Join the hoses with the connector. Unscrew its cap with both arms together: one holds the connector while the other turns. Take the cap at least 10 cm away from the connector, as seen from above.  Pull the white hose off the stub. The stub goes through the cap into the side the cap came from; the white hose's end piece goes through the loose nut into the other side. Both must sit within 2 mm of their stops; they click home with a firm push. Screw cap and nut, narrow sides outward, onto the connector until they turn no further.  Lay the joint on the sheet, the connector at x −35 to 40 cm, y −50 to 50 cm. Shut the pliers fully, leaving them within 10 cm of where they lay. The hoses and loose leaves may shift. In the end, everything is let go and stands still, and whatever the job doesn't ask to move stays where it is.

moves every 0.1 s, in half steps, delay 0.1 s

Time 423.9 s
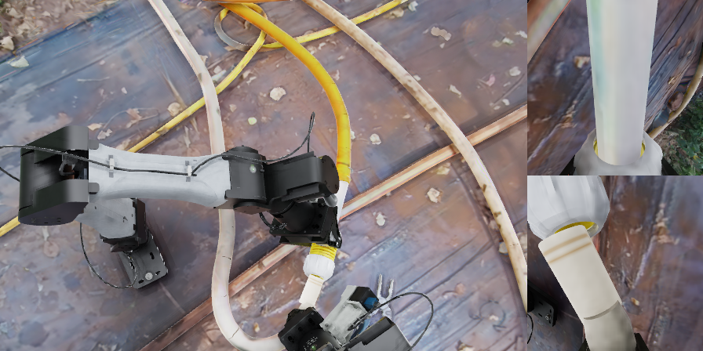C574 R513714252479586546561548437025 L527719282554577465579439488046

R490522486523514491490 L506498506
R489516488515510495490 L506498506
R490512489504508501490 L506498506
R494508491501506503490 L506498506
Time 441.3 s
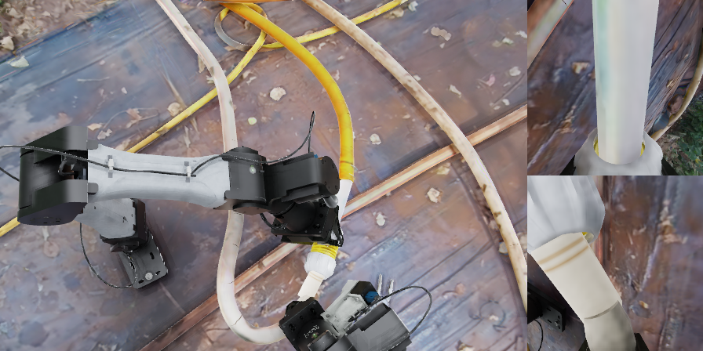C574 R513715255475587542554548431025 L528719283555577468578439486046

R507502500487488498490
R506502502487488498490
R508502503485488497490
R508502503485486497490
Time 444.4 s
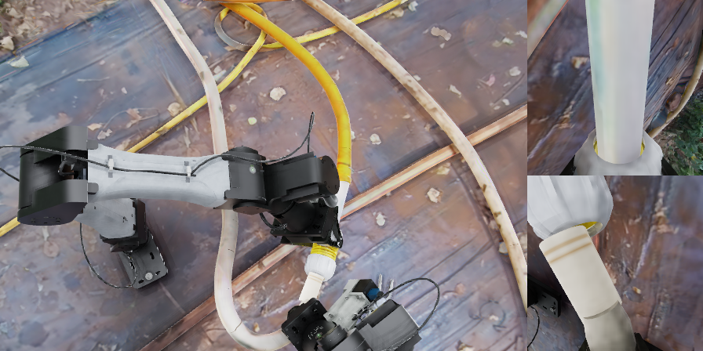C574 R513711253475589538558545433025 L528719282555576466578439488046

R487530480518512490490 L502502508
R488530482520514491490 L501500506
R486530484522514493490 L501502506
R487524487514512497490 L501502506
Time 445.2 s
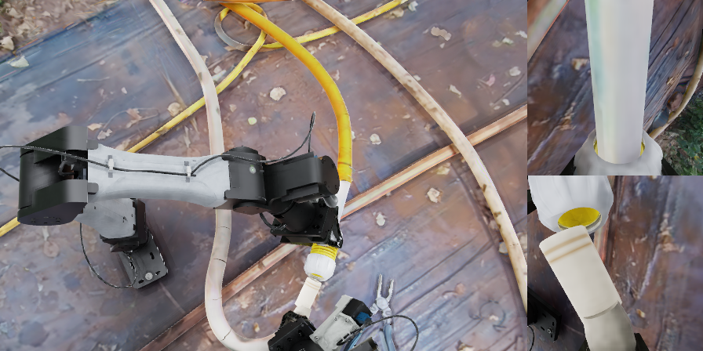C574 R512714252487582556560552439025 L528719283555577466578439486046

R493518488498506503490
R495514490497506505490
R498510492496504502490
R502506494
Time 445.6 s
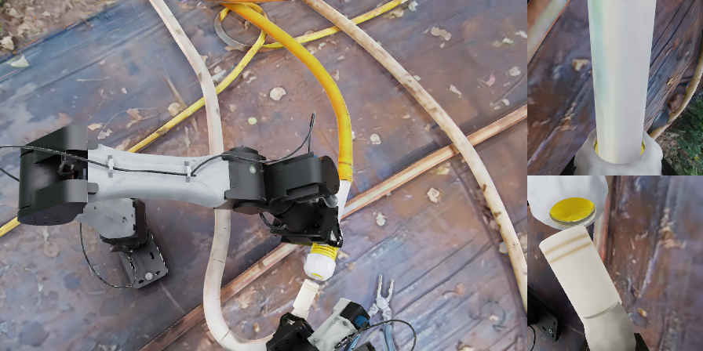C574 R511716251486581557558553438025 L528719283555577466578439486046

R501506496
R502504497
R502504497
R502502497
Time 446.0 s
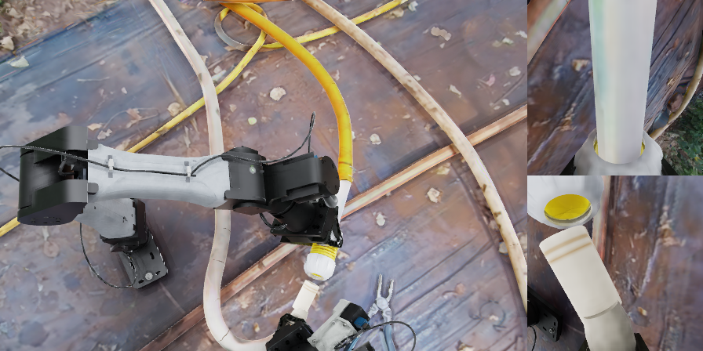C574 R511716251486582556557553437025 L528719283555577467578439486046

R502502497
R502502497
R502502497
R502502497
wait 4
R502502504
R505500508497500501490
R506502513496502502490
R507500519495502504490
R509498520
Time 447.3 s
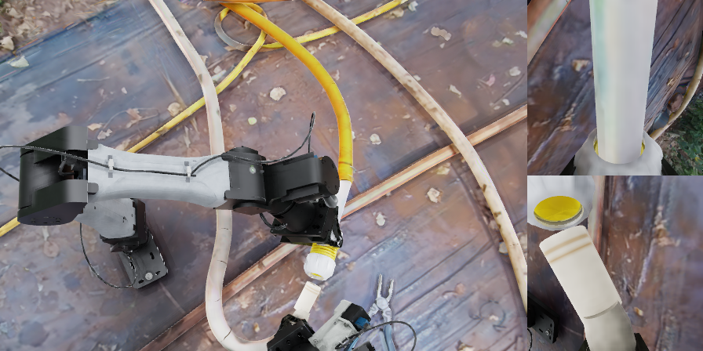C574 R511717250487583555557551435025 L528719283555577467578439486046

R507494522
R510490525499502502490
R510490525
R509488527501500503490
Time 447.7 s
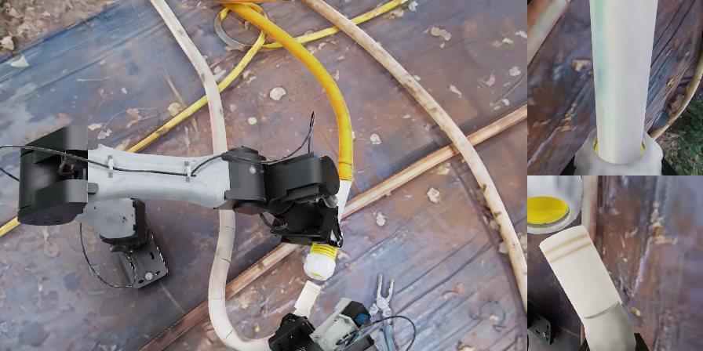C574 R512719251486584552556550434025 L528719283555577467578439486046

R508486524
R506484523
R505484522
R506484520
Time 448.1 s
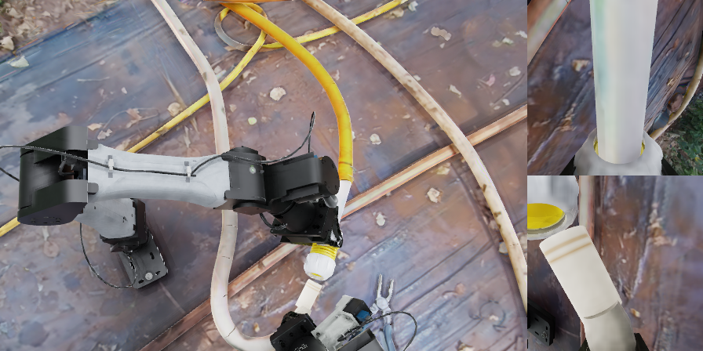C574 R512719251485585550556549433025 L528719283555577467578439486046

R506484520
R505486518
R500488514
R498492511
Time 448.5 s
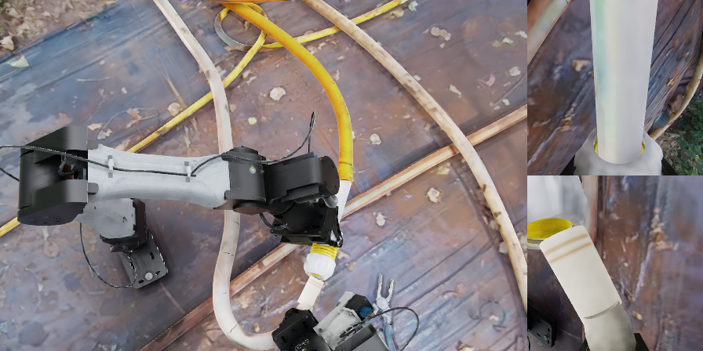C574 R513718253486585550556549433025 L528719283555577467578439486046

R498494506
R498494506
R498494506
R498496503
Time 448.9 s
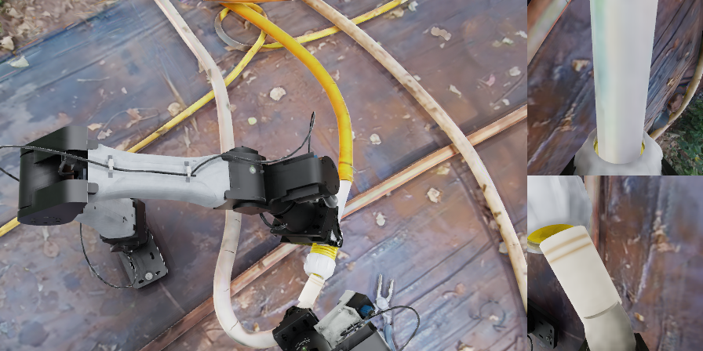C574 R513718254486585551555549433025 L528719283555577467578439486046

R498498503
hold
hold
hold
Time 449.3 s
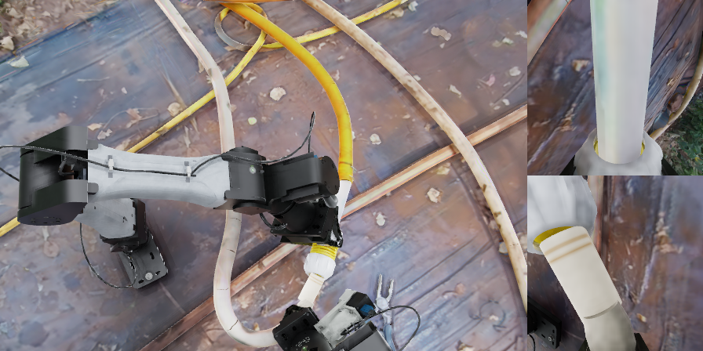C574 R513717254485584552555550433025 L528719283555577467578439486046

hold
hold
hold
R498500499493498503490
R498500499490494505490
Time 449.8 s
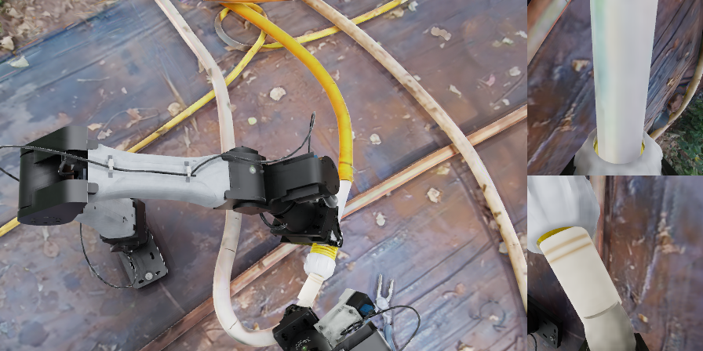C574 R513717254485584552555551434025 L528719283555577467578439486046

R498498499485492505490
R501500496482492505490
R503500492482492502490
R504502491480490501490
